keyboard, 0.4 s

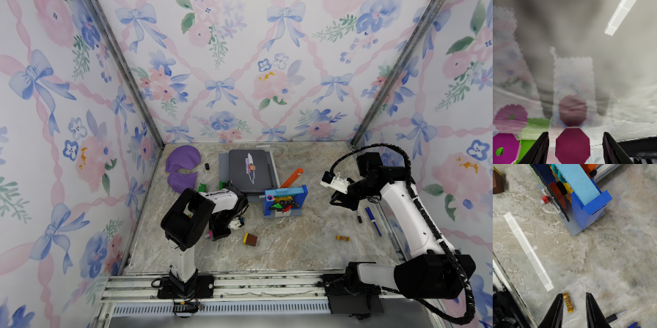R 328 688 371, -37 91 20, 49 1 87, 23. L -144 879 312, -45 87 -18, 34 -2 -94, 51. Camera 900, 0 78 62, 100 0 0

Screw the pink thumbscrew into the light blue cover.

R> x1
